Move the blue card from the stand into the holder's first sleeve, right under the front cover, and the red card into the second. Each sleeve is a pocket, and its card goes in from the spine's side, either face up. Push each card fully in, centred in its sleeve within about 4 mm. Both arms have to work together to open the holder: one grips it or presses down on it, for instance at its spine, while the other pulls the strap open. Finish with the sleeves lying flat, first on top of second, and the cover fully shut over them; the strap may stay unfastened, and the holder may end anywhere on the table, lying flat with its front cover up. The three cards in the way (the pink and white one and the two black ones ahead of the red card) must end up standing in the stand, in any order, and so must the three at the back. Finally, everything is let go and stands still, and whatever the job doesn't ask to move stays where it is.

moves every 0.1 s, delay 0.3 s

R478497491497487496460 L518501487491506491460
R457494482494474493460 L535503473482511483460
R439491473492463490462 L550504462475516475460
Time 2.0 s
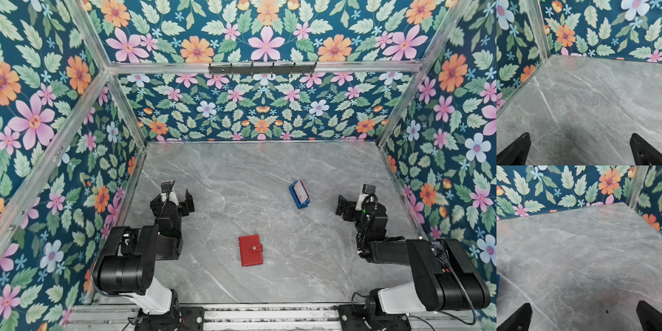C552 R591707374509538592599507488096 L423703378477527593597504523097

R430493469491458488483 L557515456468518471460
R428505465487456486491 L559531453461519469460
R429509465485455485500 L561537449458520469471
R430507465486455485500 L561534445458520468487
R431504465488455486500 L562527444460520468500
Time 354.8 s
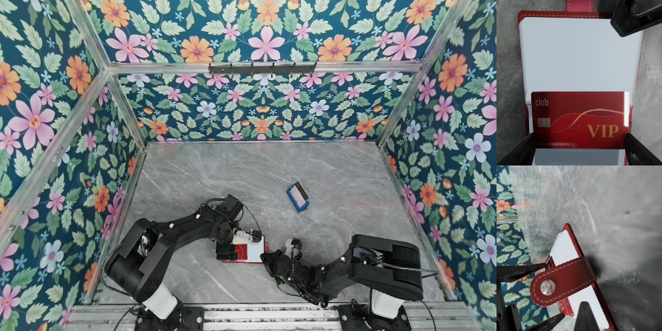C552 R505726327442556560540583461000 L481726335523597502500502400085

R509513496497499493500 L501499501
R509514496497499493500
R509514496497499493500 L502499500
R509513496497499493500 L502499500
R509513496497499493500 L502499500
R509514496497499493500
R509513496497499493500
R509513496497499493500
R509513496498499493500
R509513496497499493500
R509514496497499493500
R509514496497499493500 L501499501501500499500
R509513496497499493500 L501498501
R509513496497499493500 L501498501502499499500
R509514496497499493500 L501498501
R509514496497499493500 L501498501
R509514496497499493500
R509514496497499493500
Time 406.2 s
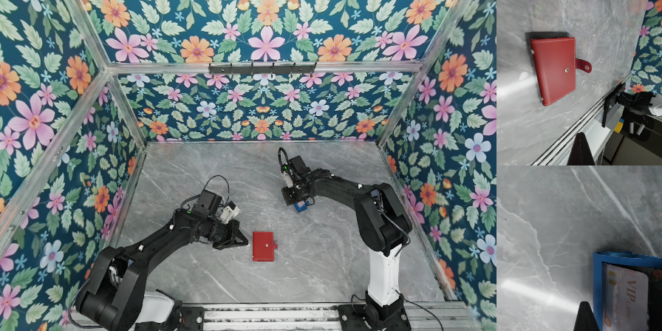C552 R535722384486594532593501538000 L493704330576565496565424499000

R508513503496500498500
R508514503496500498500
R508514502496500498500
R507514501496499498500
R504514498496499498500
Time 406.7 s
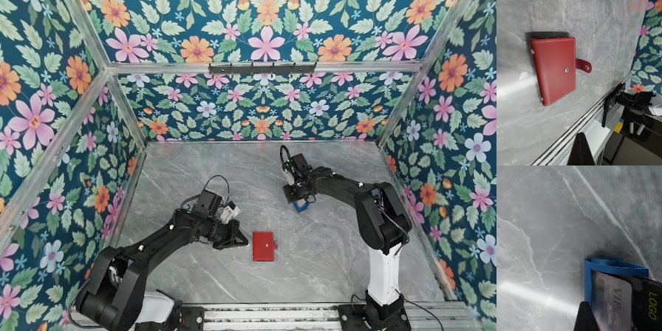C552 R536722387486593533593501538000 L493704330576565496565424499000

R502513497496499498500
R499513495495499498500
R497513493495500498500
R496512492496500498500
R497513492496500498500
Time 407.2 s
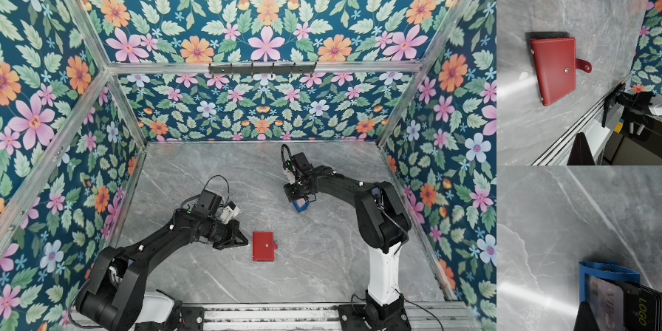C552 R537722387486593533593500538000 L493704330576565496565424499000

R498513493496500499500
R501514494495501499500
R502514494495501499500
R502513494496501498500
R502514495496501498500
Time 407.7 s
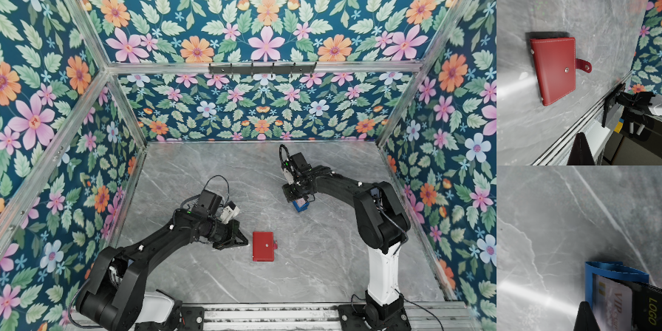C552 R536721387486593533592500539000 L493704330576565496565424499000

R502513495496501498500
R502510495496500499500
R501505497
hold
hold
hold
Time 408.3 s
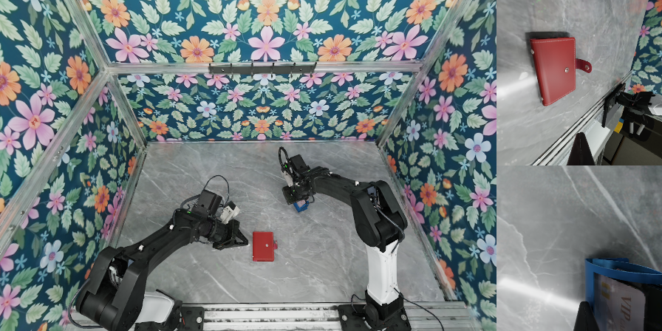C552 R536725385488595529592500538000 L493704330576565496565424499000

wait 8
R500502500
R500504499
R501504501
R502504502
R503503503
R504503504
R505502506
R506502507
R505502506
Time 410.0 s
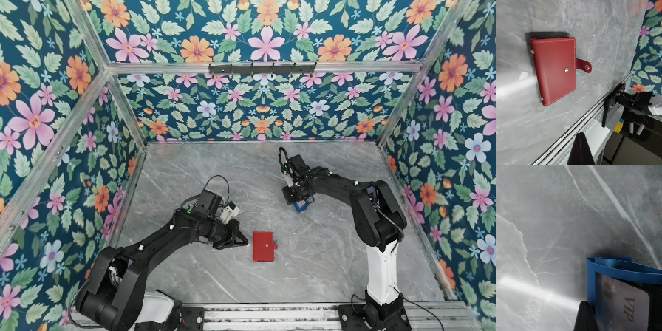C552 R536725385487595529592501538000 L493704330576565496565424499000

R503502504
R502501503
R502501502
R502501502
R502502502
